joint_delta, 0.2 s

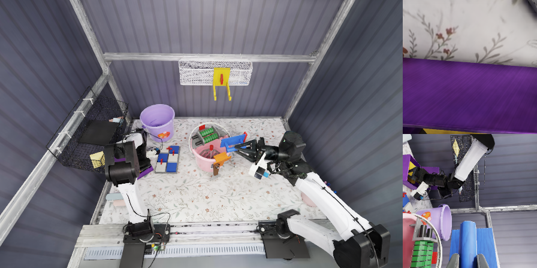R joints 17 57 45 7 -64 -90, 225 -84 348, 19 98 -3, 8 1 100, 16. L joints 9 115 77 -56 -15 59, 337 405 30, -10 25 -96, -77 -64 -8, 68. Camera -141 71 878, 64 -2 -76, -2 -100 1

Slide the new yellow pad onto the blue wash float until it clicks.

R500500500500500500484 L500500500500500500460
